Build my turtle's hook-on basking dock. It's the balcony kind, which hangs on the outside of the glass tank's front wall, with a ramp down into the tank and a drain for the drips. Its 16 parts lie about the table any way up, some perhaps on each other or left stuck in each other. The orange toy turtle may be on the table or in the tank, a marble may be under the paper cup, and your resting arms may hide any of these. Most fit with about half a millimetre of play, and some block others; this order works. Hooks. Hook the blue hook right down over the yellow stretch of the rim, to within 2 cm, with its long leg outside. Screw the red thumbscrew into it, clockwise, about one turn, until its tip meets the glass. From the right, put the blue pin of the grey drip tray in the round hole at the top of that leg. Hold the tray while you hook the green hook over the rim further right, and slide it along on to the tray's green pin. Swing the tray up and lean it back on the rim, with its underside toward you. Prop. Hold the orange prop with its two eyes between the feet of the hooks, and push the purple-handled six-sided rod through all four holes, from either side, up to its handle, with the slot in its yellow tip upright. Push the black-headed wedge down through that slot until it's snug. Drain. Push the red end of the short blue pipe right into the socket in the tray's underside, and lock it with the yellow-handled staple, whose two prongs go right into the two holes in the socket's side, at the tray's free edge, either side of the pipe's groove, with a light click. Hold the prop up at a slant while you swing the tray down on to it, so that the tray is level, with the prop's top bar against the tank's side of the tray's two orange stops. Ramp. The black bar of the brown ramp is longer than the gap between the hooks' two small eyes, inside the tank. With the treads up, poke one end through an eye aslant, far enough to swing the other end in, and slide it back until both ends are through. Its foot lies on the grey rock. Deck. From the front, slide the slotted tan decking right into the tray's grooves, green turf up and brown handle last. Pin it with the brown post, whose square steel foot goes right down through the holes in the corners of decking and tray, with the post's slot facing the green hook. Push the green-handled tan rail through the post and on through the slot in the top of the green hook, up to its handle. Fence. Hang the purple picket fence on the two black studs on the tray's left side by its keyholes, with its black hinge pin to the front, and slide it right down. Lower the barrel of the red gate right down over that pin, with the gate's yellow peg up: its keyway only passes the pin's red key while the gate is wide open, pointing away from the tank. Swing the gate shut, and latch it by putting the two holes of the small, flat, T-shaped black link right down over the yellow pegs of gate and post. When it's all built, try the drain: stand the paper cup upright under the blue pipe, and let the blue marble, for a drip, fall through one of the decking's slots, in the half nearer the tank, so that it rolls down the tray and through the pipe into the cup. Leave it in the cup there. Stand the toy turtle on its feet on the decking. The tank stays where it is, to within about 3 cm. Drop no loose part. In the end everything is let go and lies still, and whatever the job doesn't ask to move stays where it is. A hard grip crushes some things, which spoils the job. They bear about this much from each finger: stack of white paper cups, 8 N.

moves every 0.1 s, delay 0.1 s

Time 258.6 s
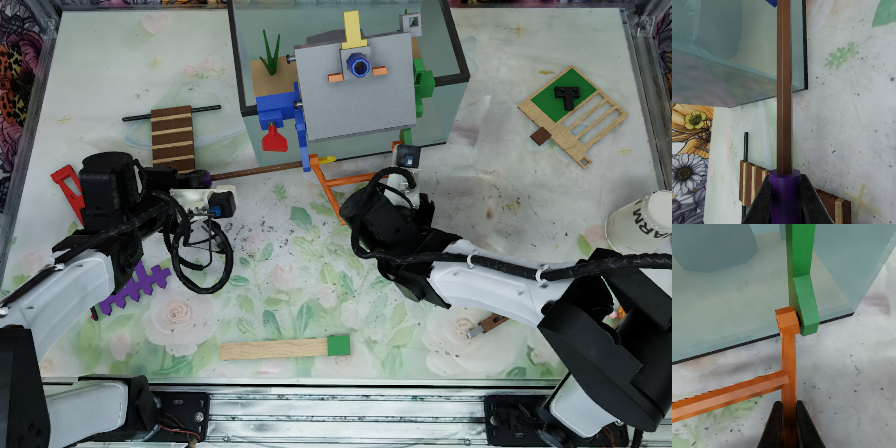C571 R519699331506559581599505489010 L443695334543560568510572431020

L498502501499497501490
L499502501499497501490
L500501502499497502490
L501501502499497502490
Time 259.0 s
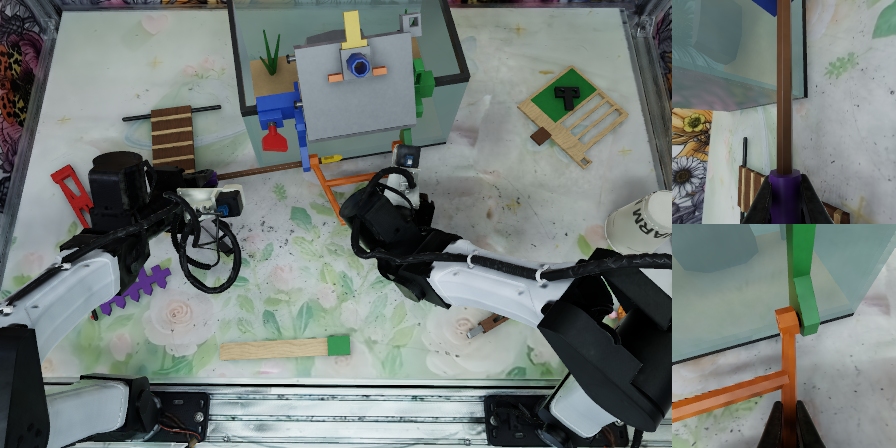C571 R519699331506559581599505489010 L446695334543560568511571431020

L498501502499497502490
L495501502499497502490
L493501501499498502490
L492501501500498502490
